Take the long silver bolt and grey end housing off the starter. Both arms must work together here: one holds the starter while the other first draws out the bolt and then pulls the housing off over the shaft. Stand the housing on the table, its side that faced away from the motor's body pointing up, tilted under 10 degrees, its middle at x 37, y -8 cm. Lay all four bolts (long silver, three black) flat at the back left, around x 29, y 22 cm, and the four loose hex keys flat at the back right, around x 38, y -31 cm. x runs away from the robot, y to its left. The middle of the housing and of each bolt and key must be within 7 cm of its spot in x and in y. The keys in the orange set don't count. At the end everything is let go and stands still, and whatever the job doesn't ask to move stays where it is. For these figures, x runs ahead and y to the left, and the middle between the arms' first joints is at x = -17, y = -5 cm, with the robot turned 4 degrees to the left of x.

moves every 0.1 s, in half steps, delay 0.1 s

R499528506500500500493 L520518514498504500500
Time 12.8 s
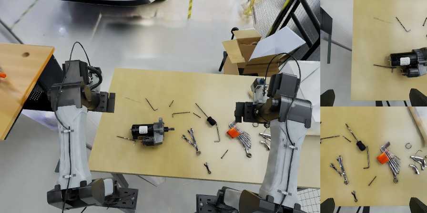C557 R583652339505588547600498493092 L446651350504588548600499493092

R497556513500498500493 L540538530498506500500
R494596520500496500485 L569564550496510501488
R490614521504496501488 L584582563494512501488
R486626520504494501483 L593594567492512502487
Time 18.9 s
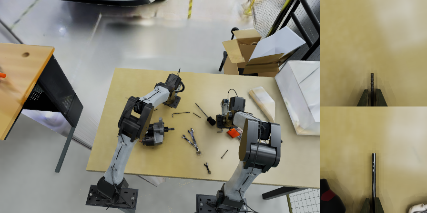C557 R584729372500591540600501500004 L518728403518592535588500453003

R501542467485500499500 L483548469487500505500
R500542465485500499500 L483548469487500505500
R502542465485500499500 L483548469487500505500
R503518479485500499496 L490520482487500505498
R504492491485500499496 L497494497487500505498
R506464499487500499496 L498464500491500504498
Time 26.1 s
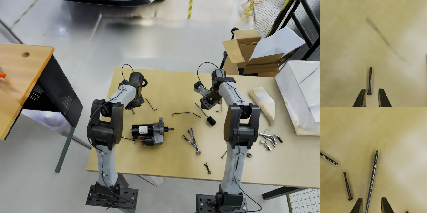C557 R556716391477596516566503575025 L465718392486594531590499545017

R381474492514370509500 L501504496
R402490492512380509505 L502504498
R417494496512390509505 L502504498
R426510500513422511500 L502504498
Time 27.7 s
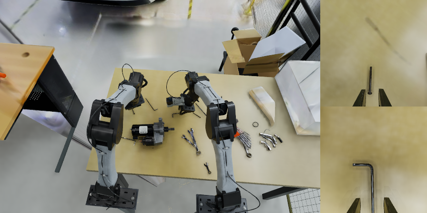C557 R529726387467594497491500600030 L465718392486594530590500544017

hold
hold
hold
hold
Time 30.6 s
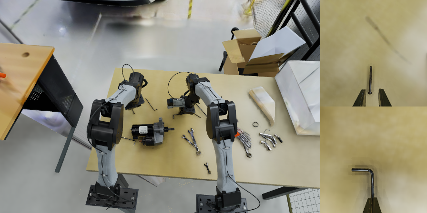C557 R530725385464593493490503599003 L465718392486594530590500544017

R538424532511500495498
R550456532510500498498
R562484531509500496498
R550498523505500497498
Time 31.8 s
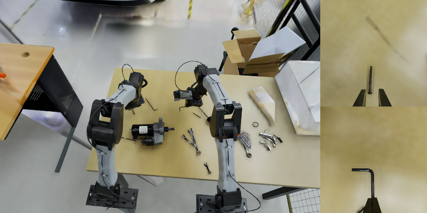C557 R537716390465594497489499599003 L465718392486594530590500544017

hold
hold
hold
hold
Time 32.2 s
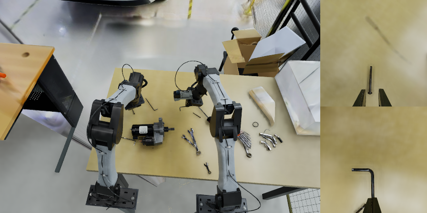C557 R538716390466594497489499599003 L465718392486594530590500544017

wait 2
R522500505500520500498 L528500498500520498500
R544498513500538500498 L556500495497538495500
R578496517498568500498 L597498492496570493505
R605480521498592500498 L632494493495592489500
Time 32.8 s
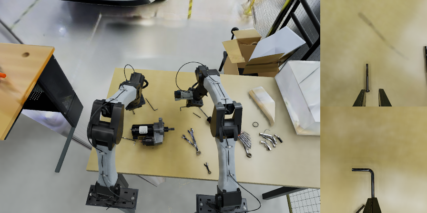C557 R542721392466594501502500600003 L470719391491595530595499532020

R617460527500606502498 L650494491495608487500
R617450529500612502498 L654492494496614484500
R612454526498614502498 L655490498504616483505
R612464522498616502498 L657488497510616479505
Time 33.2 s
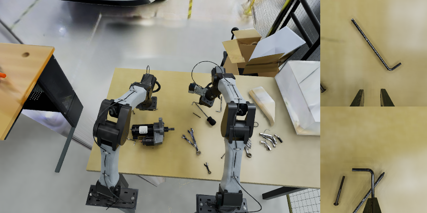C557 R562719398472594519552499585003 L492720388513596525597493479024

R613468519499616504498 L659486495514616478505
R617468519499618504498 L661482496515616476500
R616466521501618504498 L660482492520616473500
R612466522502618502498 L660482490524616470500
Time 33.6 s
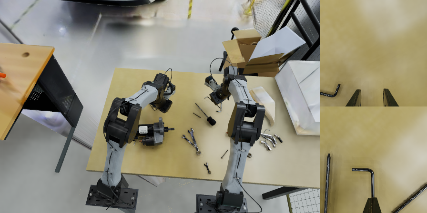C557 R579719402485595528590501544003 L515720388534593515570486430029

R594468524504608501498 L659482486527614467505
R582470528508596500498 L657482485529614465505
R576502526506576499498 L634484484527604465500
R577538524504560499498 L611486485527594465500
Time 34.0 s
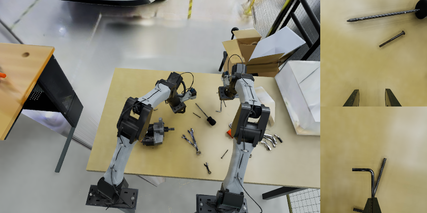C557 R591715405500594533600500500003 L537720386551586501521488403033

R562560513500542500498 L594492489522572468500
R546562506500532500498 L588498490519554473500
R528544504502520500498 L571514488512538479500
R514536499502514500498 L554528486509528484500
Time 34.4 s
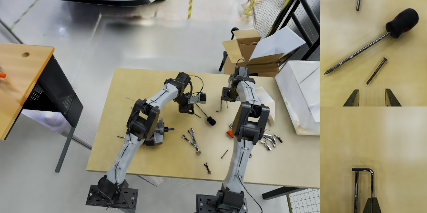C557 R598724408505594534599501484003 L549723386559580491490496401033

R508532490498510498498 L535520492505518487500
R507530484494508499498 L524504497504512489500
R507524486496506499498 L518494496502508491500
R505520487496506499498 L518490498502506491500
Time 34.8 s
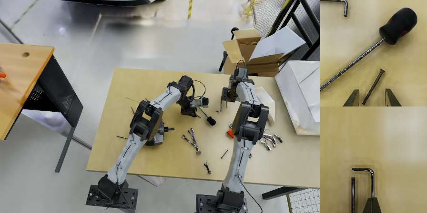C557 R598726409506594534598501482003 L551726385560579489485498401033

R505520487496506499498 L518490498500506492500
R505518487496506499498 L516492496500506492500
R504514491498504500514 L516492498501504494500
R505506495500504500511 L510494498
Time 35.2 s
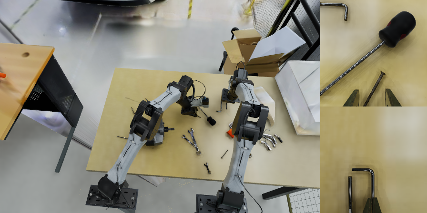C557 R598728407506594533598500481006 L552726385562578489483499401033

R503500497500502500507 L508496500
R504496499 L504498501
R504496499
R504496499
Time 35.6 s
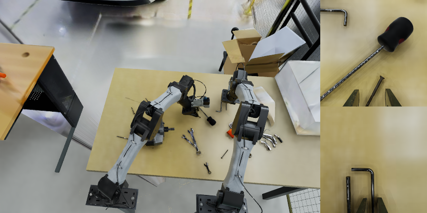C557 R598729407506594533598500480014 L553725384563577488482499402033

R504490499
R504484499
R502452500
R504416501
R504416509
R507424529516500496500
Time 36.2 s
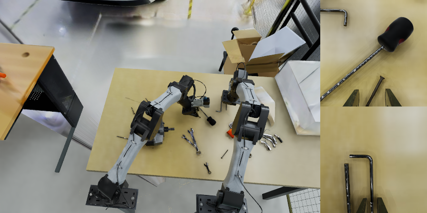C557 R598725405506596527598500479014 L553725384563577488482499402033

R503444522514500497500
R502448520512500497500
R502448518512500497500
R502448520512498497500
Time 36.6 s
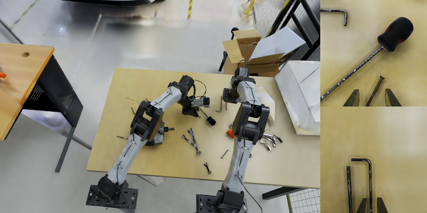C557 R599724405506596528598500479014 L553725384563577488482499402033

R502454516510498498500
R501460512508498498500
R499472506506498499500
R499484504
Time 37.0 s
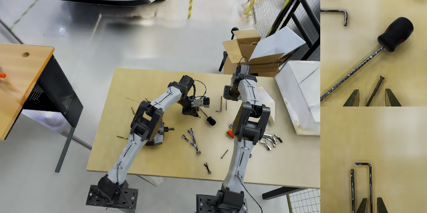C557 R599719407507594532598500479014 L553725384563577488482499402033

R496496501
R498504500
R498504498
R498504498
R498504500
R498504500
R498504500
hold
R498504500
R498504500
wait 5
L495506495
L490510492502502498500
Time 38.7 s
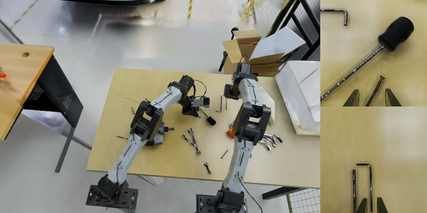C557 R599718407507594533598500479014 L554725385563577489483501402033

L484520483
R500504498 L481518480
R500504498 L480512484
R500504498 L478520483
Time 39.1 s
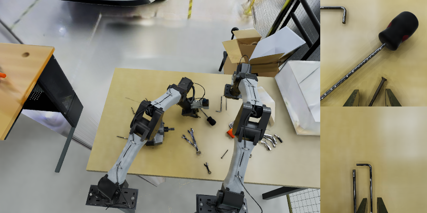C557 R599718407507594533598500479014 L554728385565575490482502402033

R500504498 L478526483495500505500
R500504498 L478534483495500507500
R500504498 L476542483494500508500
R500504498 L474548483494500510500
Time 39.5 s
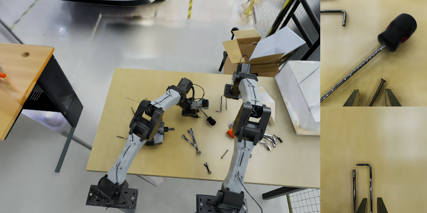C557 R599718407507594533598500479014 L554728384567574490482504402033

R500504498 L474548483494500512500
L472548484493498514500
L470548484493498514500
L470548484493498514500
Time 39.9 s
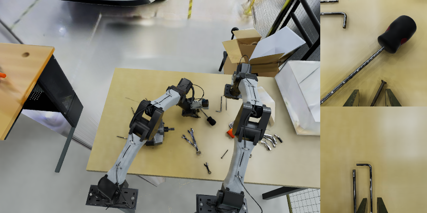C557 R599718407507594533598500479014 L555728384568573490481504402033

R500504498 L470548484493498514467
L470548484493498514467
L470546486495498513490
R500504498 L471546488495498515500
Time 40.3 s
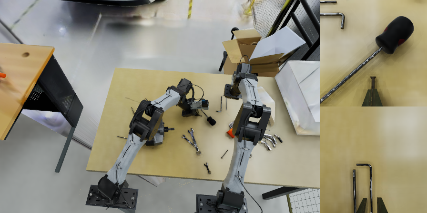C557 R599718407507594533598500479014 L555728384568572489481503402003

R500504498 L472546486495498515500
L473546488495498515500
L483518496495498515498
L495492503495498515498
L496466509499498513498
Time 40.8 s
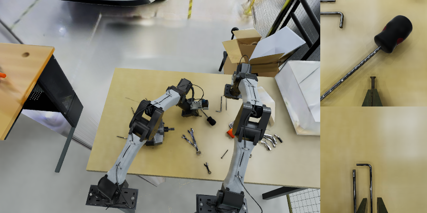C557 R599718407507594533598500479014 L553728383565575487482499402003

L502446510
L497426507
L495414507505502495498
L485434505505502493498
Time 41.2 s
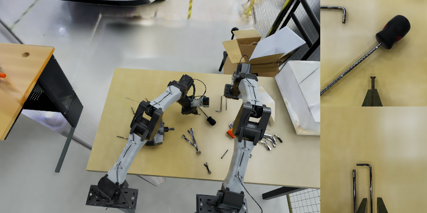C557 R599718407507594533598500479014 L552724383560579486483496402003

L480446511508502490498
L483450508508502490498
L486446509506502490498
L492438510508500490498
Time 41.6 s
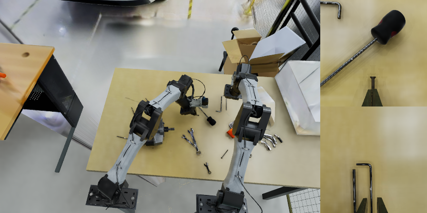C557 R599718407507594533598500479014 L550725383560579486482496402003

L498436509508500490498
L497436507508500490498
L497438507508500490498
L497444507506500490498
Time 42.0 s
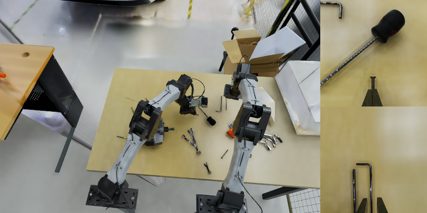C557 R599718407507594533598500479014 L549722383560579487482498402003

L499462506505502493498
L500486500
hold
L502504498
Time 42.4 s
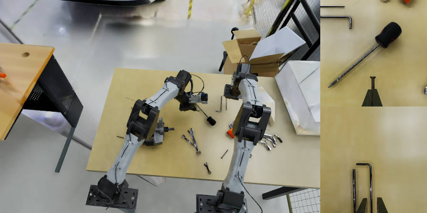C557 R599718407507594533598500479014 L549716385563577489481501402003

L502504498
L502504500
L502504502
L502504502
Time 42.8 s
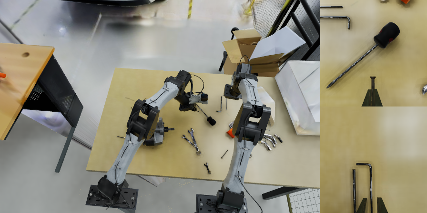C557 R599718407507594533598500479014 L549716384563577488481500402003

L502504502
L502506500
L502506502
L502508500
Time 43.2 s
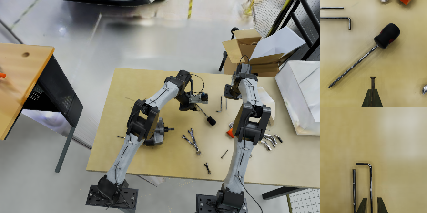C557 R599718407507594533598500479014 L549715384563577489481501402003

L500508500
L500512498
L500512498
L500512498
L500510498
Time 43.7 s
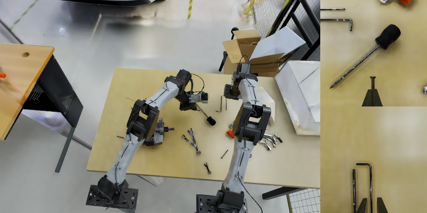C557 R599718407507594533598500479014 L549716385563577489481501402003

L500508498
L500504498
hold
hold
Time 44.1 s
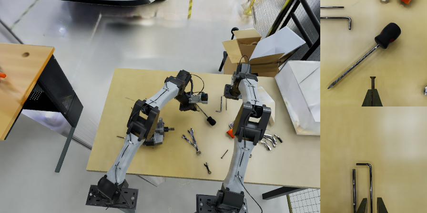C557 R599718407507594533598500479014 L549716384563577488481501402003

L476484501497484505498
L450466505496470509498
L422452508497458513498
L407424523505450511498
L386422530507430511498
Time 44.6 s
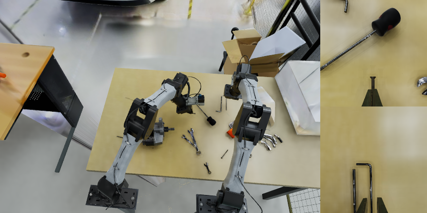C557 R599718407507594533598500479014 L541717383559580493495495400003

L369440528503414514498
L343464521496398519498
L328478521494390520498
L320482522497384515498
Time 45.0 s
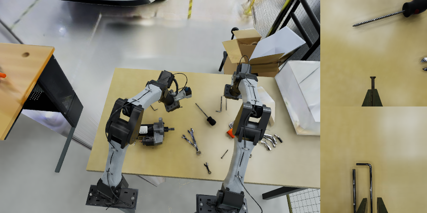C557 R599718407507594533598500479014 L520712386551584518537498407003

L319480525502382510498
L317478523506380507498
L316478519507380505498
L317480517512380499498
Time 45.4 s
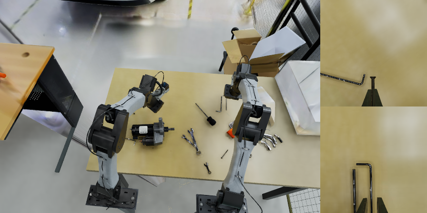C557 R599718407507594533598500479014 L493711390529586542581501442003

L317480517518380496498
L324484511520382496498
L331486507521384495498
L361492503520402496498
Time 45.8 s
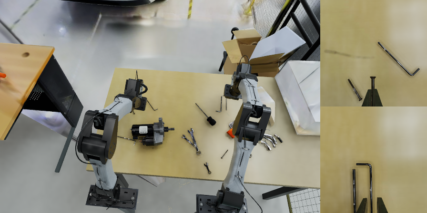C557 R599718407507594533598500479014 L469712393503582557600501493003

L387496499518422498498
R489468496500496500500 L409526496514448499498
R477436491500490500500 L419560494511468502498
R458386485502482498500 L435578486501480504498
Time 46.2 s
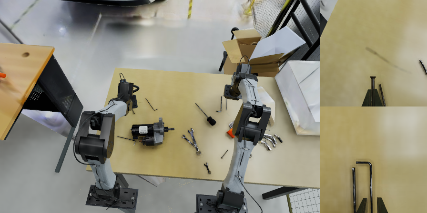C557 R598719404506596527598500480014 L455714396488575565598496522003

R439332495511476493500 L453586476493486504498
R403322489521464491500 L473566480495490503498
R376334477524456490500 L480548486499492504498
R357384448517452492500 L482530486499492504498
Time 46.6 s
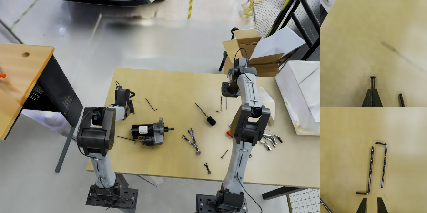C557 R586700400504596528600498495014 L452726395486577563597497525003

R352440433508452492500 L482518484497492505498
R352478425501452494500 L482506486499492504516
R353486421500454492500 L483504487501492504516
R356478424503454493505 L483498487501492504511
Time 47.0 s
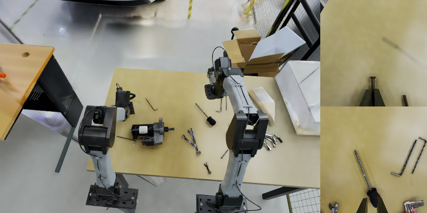C557 R560697387498596528597496522014 L452727395486577562597498525017

R356468426506456492505 L483492487499492504500
R358466428509456494500 L483454489501494504500
R358470426507458494500 L484416493501494504500
R360474425505458495500 L460400503498496500500
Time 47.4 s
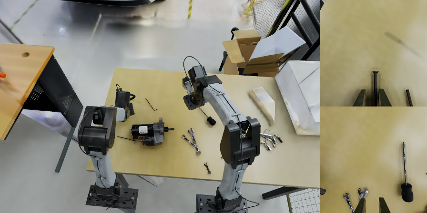C557 R534695374494596526588493547018 L451728390485582556597500525017

R362478425505460495500 L435384529502498498500
R363480420503460493500 L401376535493502495500
R364478418503462493500 L386376530482510494500
R361476423503462495505 L385374534482514492500
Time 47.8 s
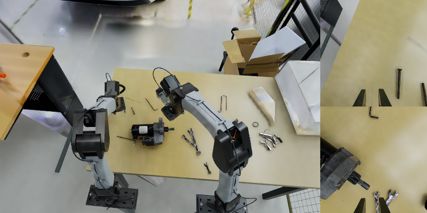C557 R510695360491597523572490569018 L436713390486589543596502529017

R356474434505464497505 L390386537480518492500
R353482439503464497500 L418426527482520494500
R354492435501464496500 L440448524489518496500
R354510445501462496500 L471468517498514498500
